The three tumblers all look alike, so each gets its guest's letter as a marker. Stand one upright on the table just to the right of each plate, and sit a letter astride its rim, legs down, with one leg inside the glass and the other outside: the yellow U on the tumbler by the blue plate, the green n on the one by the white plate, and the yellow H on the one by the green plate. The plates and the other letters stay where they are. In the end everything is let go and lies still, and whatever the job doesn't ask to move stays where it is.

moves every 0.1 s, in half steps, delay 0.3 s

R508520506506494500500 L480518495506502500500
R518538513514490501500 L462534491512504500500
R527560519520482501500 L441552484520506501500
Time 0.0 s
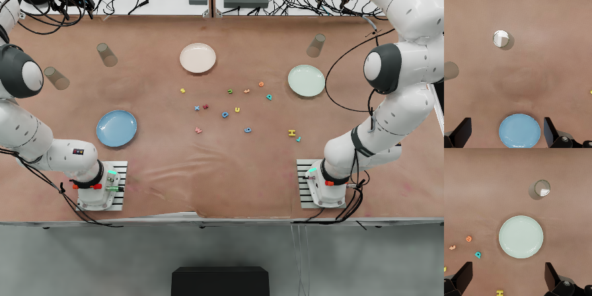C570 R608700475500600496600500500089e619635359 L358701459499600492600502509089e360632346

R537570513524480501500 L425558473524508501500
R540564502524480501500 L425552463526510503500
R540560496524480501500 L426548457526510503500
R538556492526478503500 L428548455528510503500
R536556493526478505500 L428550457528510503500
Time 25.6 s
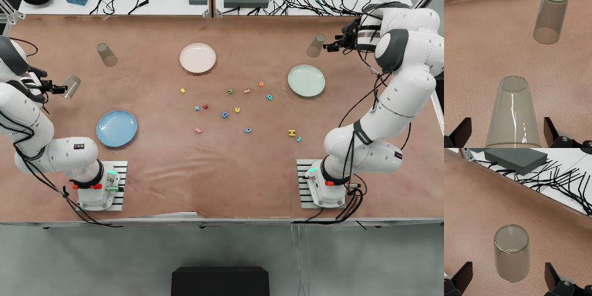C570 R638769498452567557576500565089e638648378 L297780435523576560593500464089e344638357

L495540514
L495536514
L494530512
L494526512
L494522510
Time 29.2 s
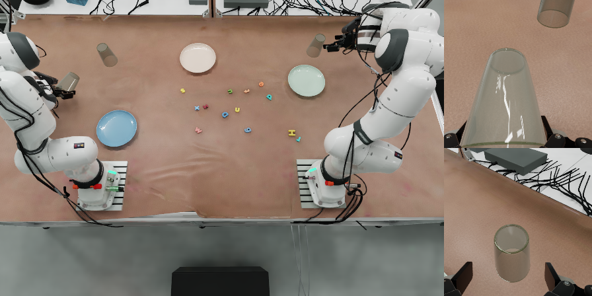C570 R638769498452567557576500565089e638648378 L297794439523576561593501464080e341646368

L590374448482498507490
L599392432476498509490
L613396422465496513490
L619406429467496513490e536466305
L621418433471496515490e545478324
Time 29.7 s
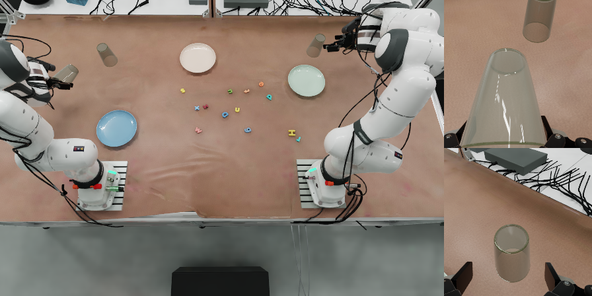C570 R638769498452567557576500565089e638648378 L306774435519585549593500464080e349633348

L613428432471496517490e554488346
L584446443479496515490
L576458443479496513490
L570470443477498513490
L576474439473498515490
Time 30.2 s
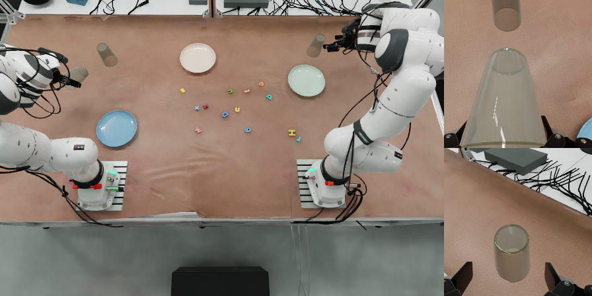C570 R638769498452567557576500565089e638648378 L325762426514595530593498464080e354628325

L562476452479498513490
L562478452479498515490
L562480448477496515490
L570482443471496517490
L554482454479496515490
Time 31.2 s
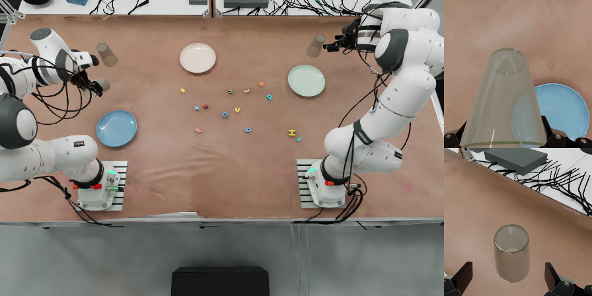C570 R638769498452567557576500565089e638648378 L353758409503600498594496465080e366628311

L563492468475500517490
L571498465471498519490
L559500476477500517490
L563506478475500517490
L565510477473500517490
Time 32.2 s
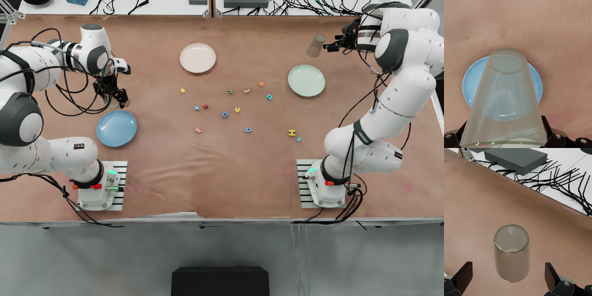C570 R638769498452567557576500565089e638648378 L380759394491593466594497466080e369628320

L563532478475500519490
L565542479475502519490
L549536484479502517490
L547544486481502515490
L545550486481500517490
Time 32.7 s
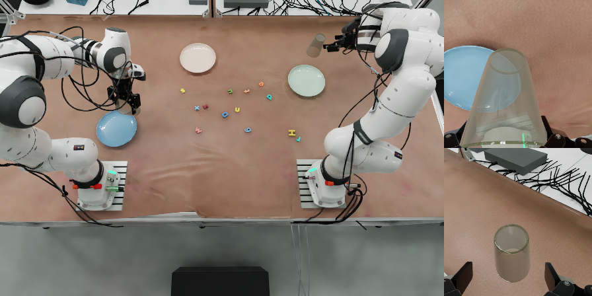C570 R638769498452567557576500565089e638648378 L391763388486586452594496467080e368629333

L530536493487502516490
L528540493487502516490
L526538495489502514490
L518532499491502514490
L514532499493504514490
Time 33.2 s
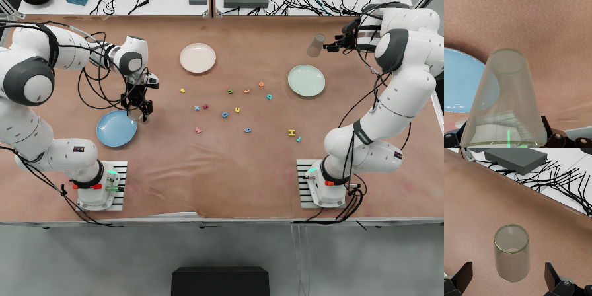C570 R638769498452567557576500565089e638648378 L401771383483579441594496467080e368634350

L510530500495504514490
L508528502497504514490
L502522504499504514490
L498520508502504512490
L496520510504504512490
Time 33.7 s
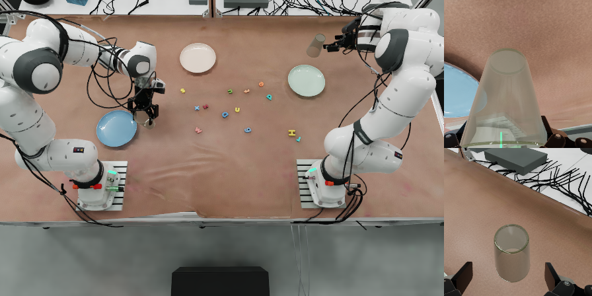C570 R638769498452567557576500565089e638648378 L406777381482574436595495468080e369638360

L494522510504504512490
L494522510504504510490
L492524510506504510490
L492524512506502510490
L491522514508502510490
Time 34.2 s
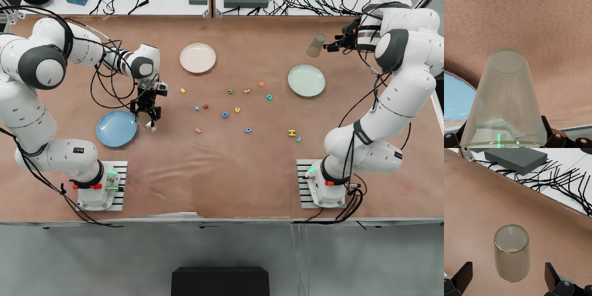C570 R638769498452567557576500565089e638648378 L407780380481573434595495468080e369641364

L491522514508502510490
L491522514508504510490
L489522514508504510490
L489522514508504510490
L489522514506504510490
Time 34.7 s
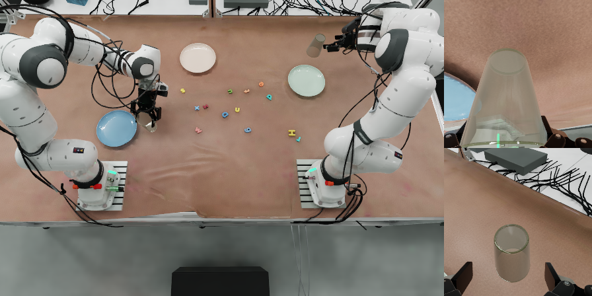C570 R638769498452567557576500565089e638648378 L407780380481572433595495468080e369641365

L490522512506504508490
L488522512506502506490
L488522510504502506490
L488522510504502506490
L488522510504502506490
L488522508504502506490
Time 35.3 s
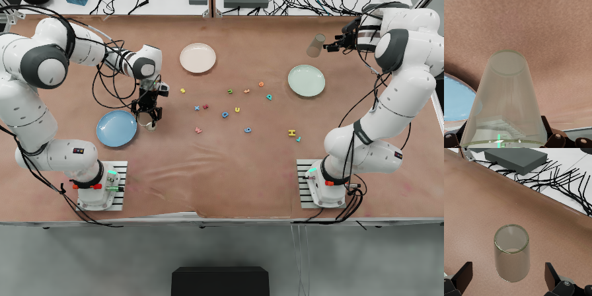C570 R638769498452567557576500565089e638648378 L408780380480573434594497467080e370642365

L488520508504502506490
L496510504504502506490
L504500502502502508490
L504500502502502508490
L502500502502502508490
L500500502500502506490
L496500502500502506490
L494500502500502506490
L494500502502502506490
L494500502502502506490
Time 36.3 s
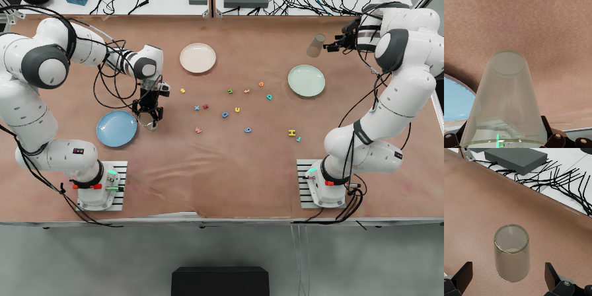C570 R638769498452567557576500565089e638648378 L409780380479573434594497467080e371642365

L494500502
L494500502
L496500502
hold
hold
hold
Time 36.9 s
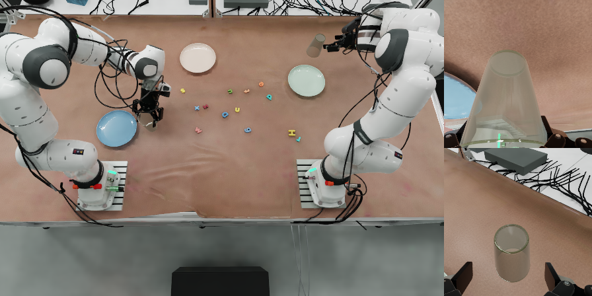C570 R638769498452567557576500565089e638648378 L409780380477572435594500466080e371642366

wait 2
R490514512
R479528523
R468544539
R466554549
R472554549
R476548547
R482540543
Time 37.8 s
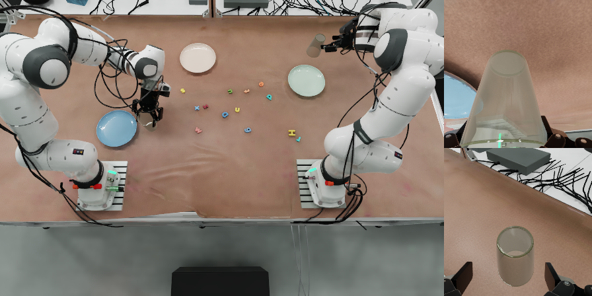C570 R635772500451567556575501566089e638650380 L408780380477572435594500466080e371642366

R484530539
R487524536
R491516530502506498500
R491516528502506498500
R491514526502506498500
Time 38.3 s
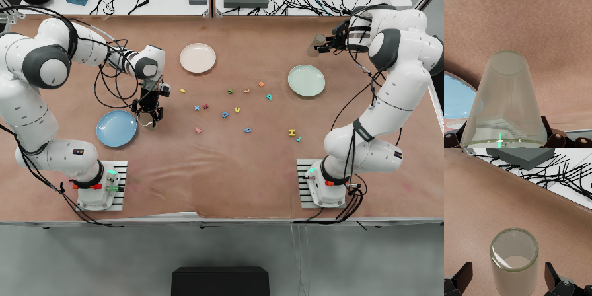C570 R630779505450567555575501567089e638656386 L408780380477572435594500466080e371642366

R489516526502506498500
R489518526502506498500
R491516524502506500500
R493514520502506500500
R495510518502506500500
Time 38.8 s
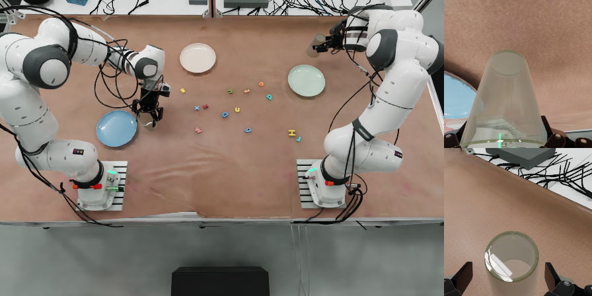C570 R629781507450568554574501567089e638658388 L408780380477572435594500466080e371642366

R497506516502506500500
R497504514502506498500
R497502514502506498500
R498504512502506498500
R498504508
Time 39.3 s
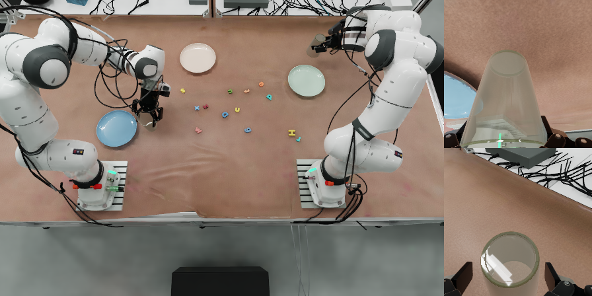C570 R628783508450567554574501567089e638660389 L408780380477572435594500466080e371642366

R502504504
R506504500
R506500498
R504498498
hold
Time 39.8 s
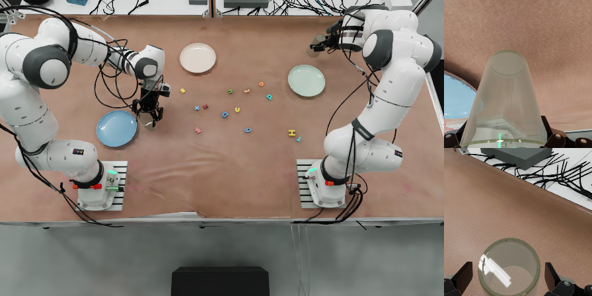C570 R627783510452567556576500565089e637661390 L408780380477572435594500466080e371642366

hold
R496498498
R496498498
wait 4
R500498498500500502460
R500498498500500502460
R500498498500500500460
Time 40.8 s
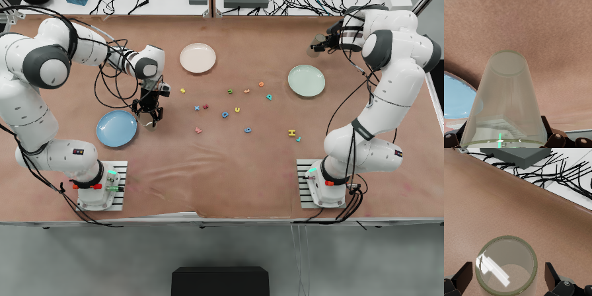C570 R628783510453567557576500565089e637661390 L408780380477572435594500466080e371642366

R500498498500498500476
R500498498500500500480
R500498498500500500480
R500498498500500500480
hold
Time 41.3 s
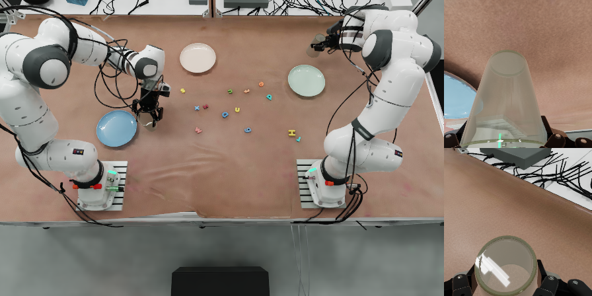C570 R628783510452567557576500565069e637661390 L408780380477572435594500466080e371642366

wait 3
R502472496496498498490 L500500500500500500514
R504448492492496494490 L500500500500500500509
R513438482481494485490 L500500500500500500509
R517436471469492477490 L500500500498500500505
R518452461461492468490
R516468457459492464490 L498498498
R518484455460492460490 L500496498
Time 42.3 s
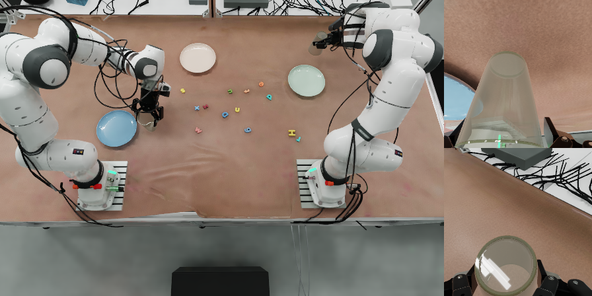C570 R630778510454571553575499566069e635658389 L408781381477573436594500467089e371642366

R522494455458492460490 L500496498
R528500459460492458490 L505474516
R531498465460492458490 L513452535
R531496477466492461490 L528434551502500498500
R529496485469494463490 L540424562508500496500
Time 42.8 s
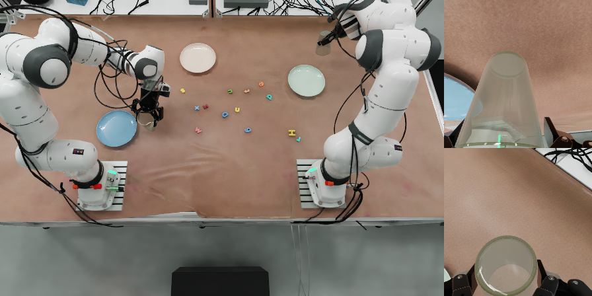C570 R633773503468590531569500572068e627653385 L408781381477573435594500467089e371642366

R528500491473494465490 L546422562510498496500
R530506493475496465490 L564434551518498495500
R532510497475494463490 L579446539526496493500
R532512499477496463490 L587458525528494491500
R532512501476494461490 L599474516534494489500
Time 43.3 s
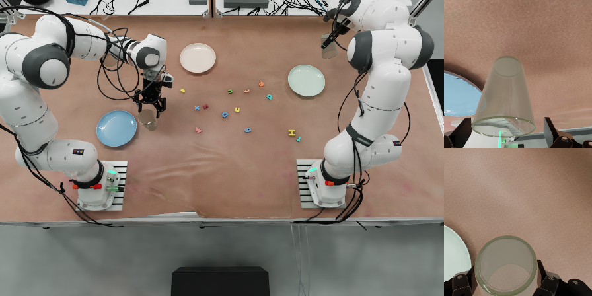C570 R636771496485598509565502576068e621653385 L413773390478575438594500466089e371642365

R534510501476494459490 L604484512539492488500
R532510503478494459490 L592492506537492487500
R534510505480494459490 L588496499537492487500
R534510503480494457490 L586496499539492488500
R534510505482494459490 L578496499534492489500
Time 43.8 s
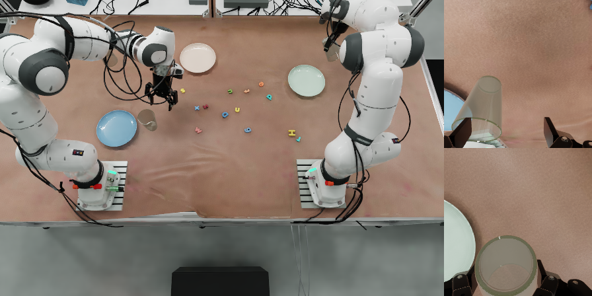C570 R640772491502600494561504579068e616656388 L430769396484586452595500468089e374639360

R534510505482494457490 L582494501536492489492
R534512505482492455490 L584494505540492490492
R534510507484494457490 L574494507538494492492
R532514507484494459490 L574496509540496492492
R532516507486492459490 L578496511542496492492
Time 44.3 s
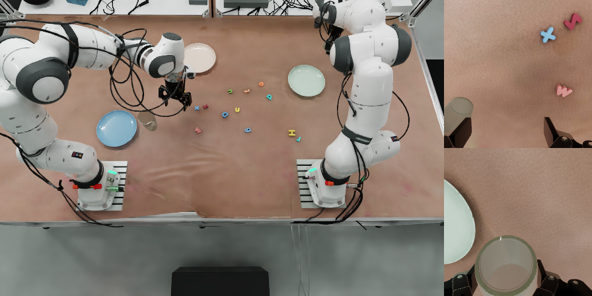C570 R643773487520596481558505582068e612661391 L447771398492595471596499472085e377637355

R532514509488492461490 L572496511540496492492
R532516511488492461490 L578496511540494492491
R530518509490494460490 L582500513540494492492
R528518513492494462490 L575500517536494491492
R528524513491492464490 L581506515536494491491
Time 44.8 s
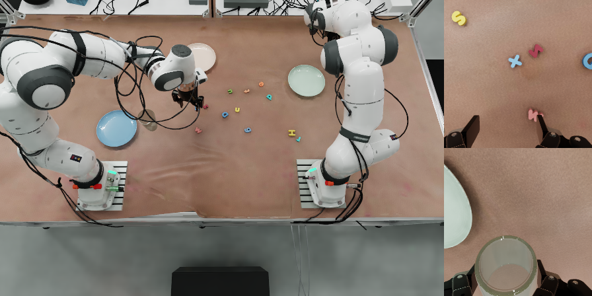C570 R647776484536589471555505584068e607667395 L463772399499600494597500474073e381637352

R526528513491492464490 L589510518536494489492
R526526513493492466490 L587510519534494491492
R525528515493492468490 L597508520534496489492
R523530517495492468490 L603508524536496489492
R523526519497494470490 L599506526534496491492
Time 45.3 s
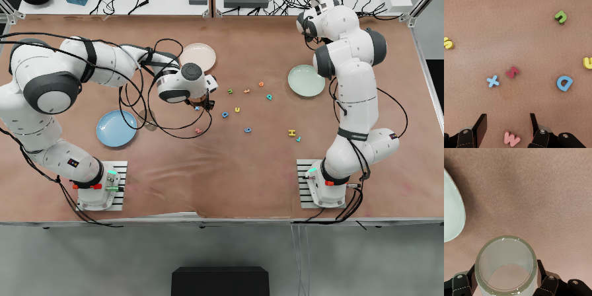C570 R649781481548580465553506585068e603674398 L476773401503598518597501478057e387639351

R521530519497494470490 L603506524534494491492
R519534519497494472490 L607506526536494491493
R517528519499494474490 L585504525530494493493
R515526521501494478490 L587504525532494495500
R513526523503494480490 L591502530536494493500
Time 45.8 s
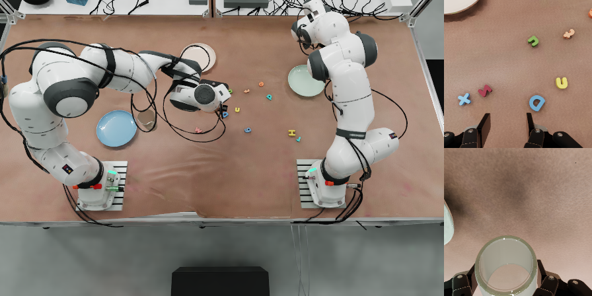C570 R651787479556573462551506586068e601681400 L492775402508592539598500480045e396643351

R513520523505494482490 L595506532538494494500
R513516525505494482490 L595512528538494495500
R513510525505494484490 L587522523534494495500
R511506524505494484490 L577530523530496495500
R511506524505494484521 L563528525524496497500
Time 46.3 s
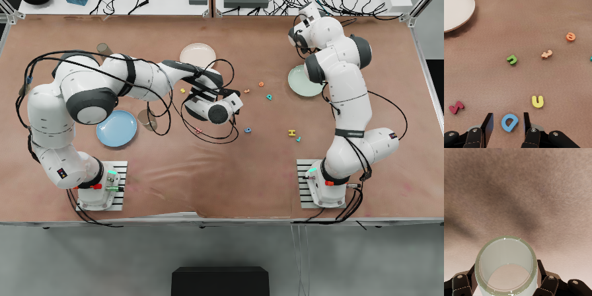C570 R652793479559570460551506586068e600687402 L506777404510582556598500483042e407651350

R511504524505494486521 L553522524520496497500
R511500522510494494521 L539506524516498497500
R511496522516496503513 L529494521514498497500
R511490516521496517500 L519484519510498498500
R514482505525498529500 L515480515510498498500
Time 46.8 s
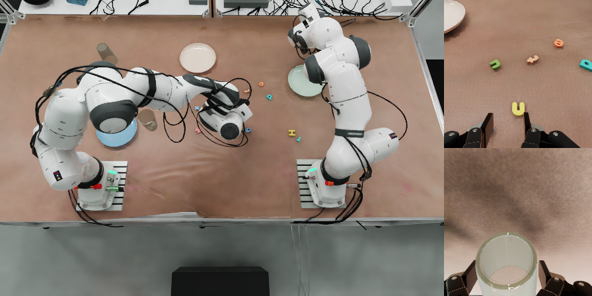C570 R652793479560570461551505586082e600687402 L516784405510574566599500485042e418660349

R510476492528500541500 L514478513510500498500
R501472482528502551500 L514482511508500500500
R489474476528502557500 L512484508508500500500
R481476475528500559500 L508490504
R479480477528498557500 L504496502
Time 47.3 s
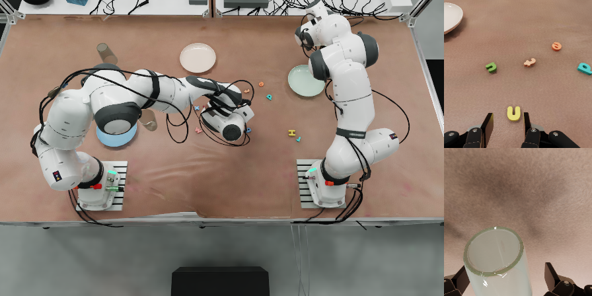C570 R657792484554579472549498587089e604680400 L518785407510572568599500485042e420662349

R479484479530498555500
R479488481530498555500 L498504502
R481488483530498553500 L498504502
R483490485530498553500 L498504502
R484488487530498551500
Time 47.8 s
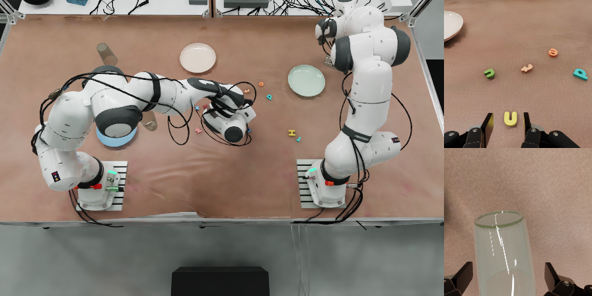C570 R658789483525596486550500587089e616663393 L519783407510570571599501485042e420662347

R486490489532498551500
R488490492532498549500
R490492492532500547500
R492494492530500547500
R492496494530500547500
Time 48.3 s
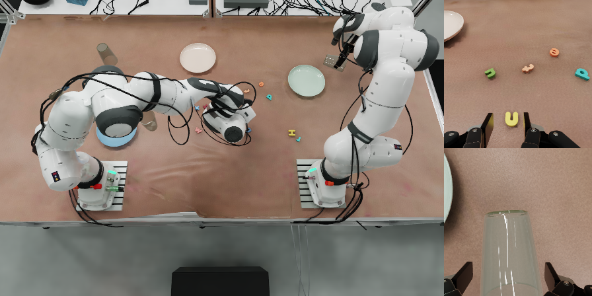C570 R658790481492600503549502587089e630656387 L519783407510570571599501485042e421662347

R494498496530500545500
R494502496528500543500
R494508498524500541500
R494510502521500533500
R494514508519500531500
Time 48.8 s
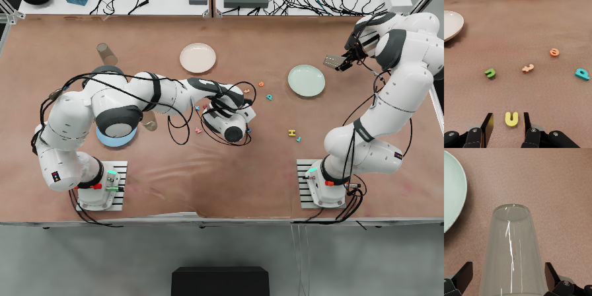C570 R658791479462590520549501587089e644655383 L519783408510570571599501485042e421662347

R493514514519500531500
R491508518515500523500 L502500496
R495504520511502514500 L502500496
R495500520508502508500
R493496522506502504500
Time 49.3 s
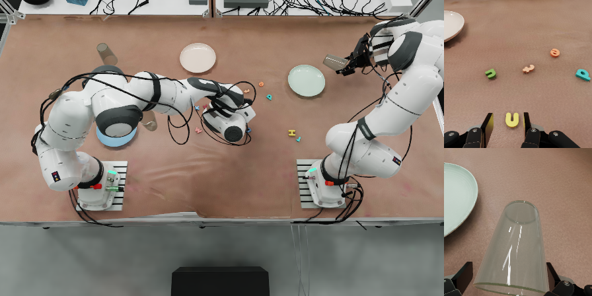C570 R658793477445578529549501587089e654658381 L519783408510570571599501485042e421662347

R491494520506500504500
R493494518504502504500
R497498514
R502500508
R504504502
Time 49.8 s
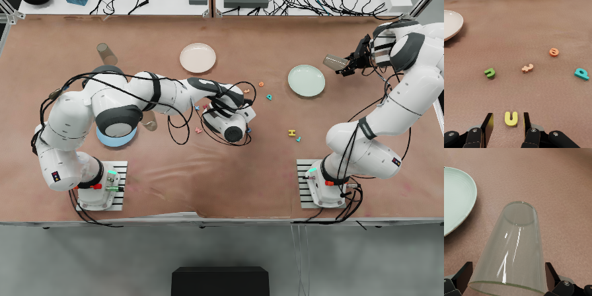C570 R658793478442575531549501587089e656660381 L519783407510570570599501485042e420662347

hold
hold
hold
R496496500
R498496500
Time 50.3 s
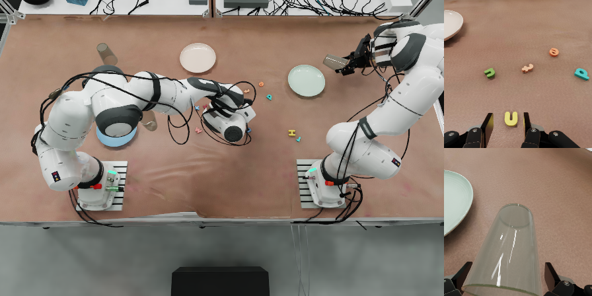C570 R658793479442574533550501587089e657661381 L519783407510570570599501485042e420662347

hold
hold
hold
R500498498500500498469
R500498498500500498469
R500498498500500498470
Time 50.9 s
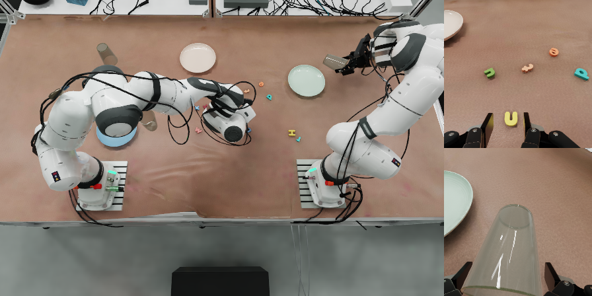C570 R658793480441574533550500587089e657661382 L519783407510570570599501485042e420662347

R500498496500500498479
R500500496500500498479
R500500496500500498479
R500500496
R500500496
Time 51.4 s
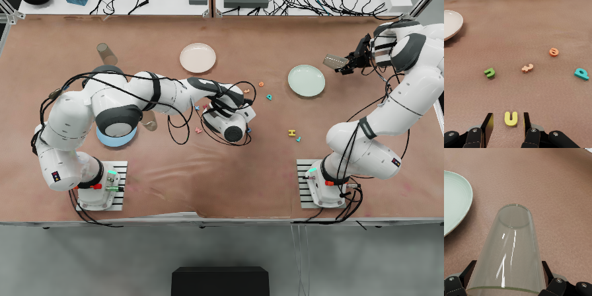C570 R658793480442574533549500587079e657660381 L519783407510570570599501485042e420662347

R500500496
R500500496
R498474494498498496490
R498450492496498492490
R497440482489494480490
R497440472481492467490
R498456460474490457490
R496468456470488451490
R496480454470488451490
R500486454472490449490
R506488456474490449490
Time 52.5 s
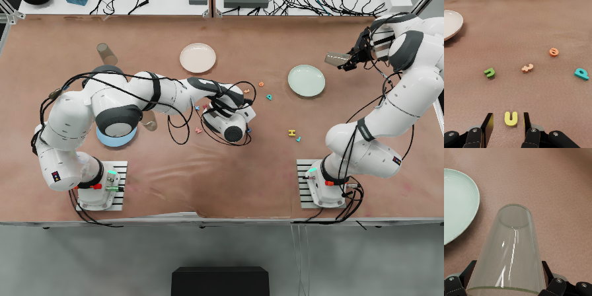C570 R657785478452583527545498589079e649653378 L519783407510570570599501485042e420662347

R510488456476490449490
R510484458476490449490
R510482460478490447490
R509480462480492447490
R509480464482490447490
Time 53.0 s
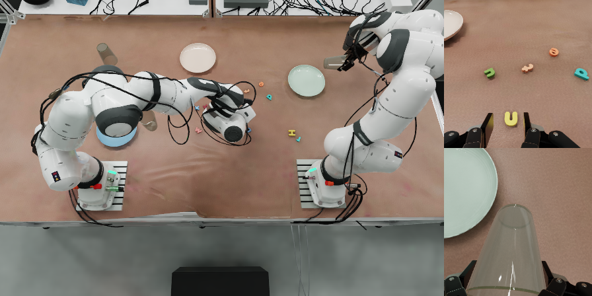C570 R656782471478597509537499593079e637646376 L519783407510570570599501485042e420662347

R509480464484490447490
R511478464484490445490
R513478464484492447490
R513476466486492447490
R517474471488492449490
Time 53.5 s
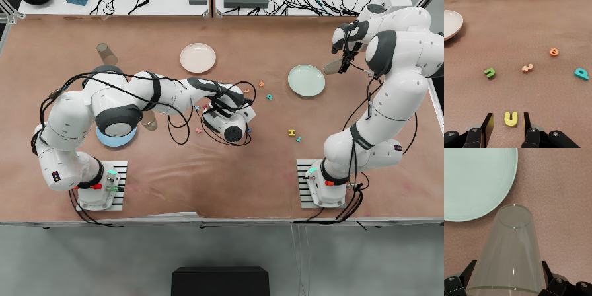C570 R655780465508600497529500596079e627643374 L519783407510570570599501485042e420662347

R519472473490492452490
R519472477490492454490
R521472479492492456490
R521472483494494458490
R521474487496494460490
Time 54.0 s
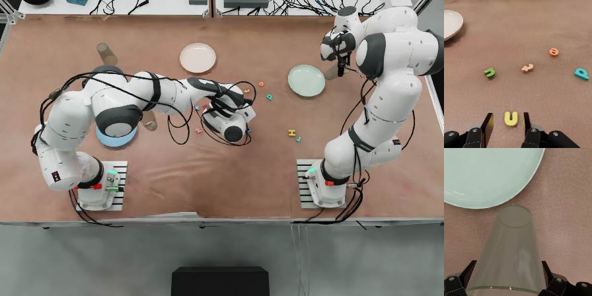C570 R655778459536593490523501597079e620642373 L519783407510570570599501485042e420662347

R520480491497494462490
R522484495499494464490
R522496499499494468490
R522506503501496470490
R524506507501496474490
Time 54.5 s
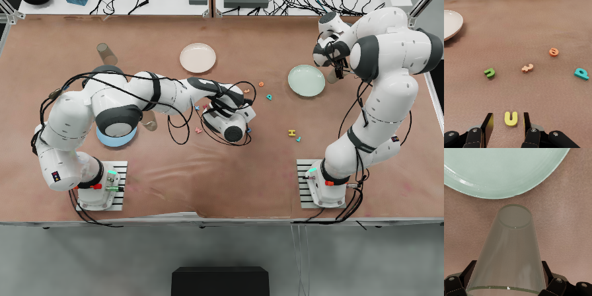C570 R654776455554584487519503598079e615642372 L519783407510570570599501485042e420662347

R524510513503498478490
R525512517503498482490
R525512519503498482490
R525508521505498484490
R523508525505498484490
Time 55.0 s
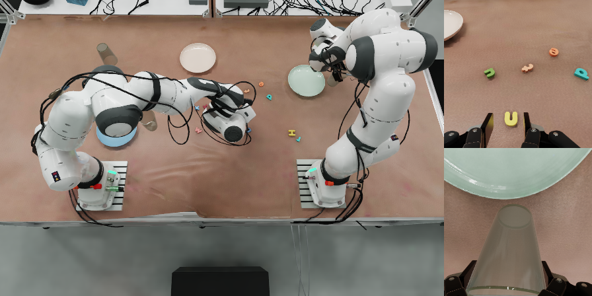C570 R654778452561578487517503598079e613643373 L519783407510570570599501485042e420662347

R521508527505496486490
R521506529505496486490
R519502531507496486490
R519500531507496486490
R519498531507496486490
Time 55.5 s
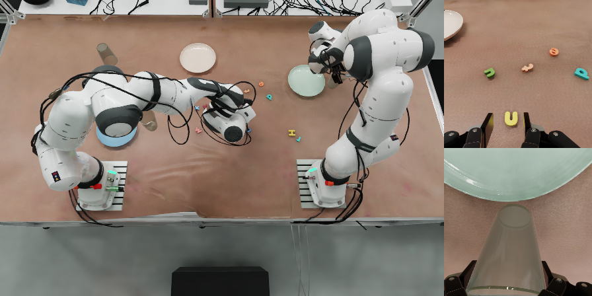C570 R655780450562577486517504598079e613644375 L519783407510570570599501485042e420662347

R519498531507496486490
R521498531506498488490
R517500527504498490490
R513500521502498492490
R507500514
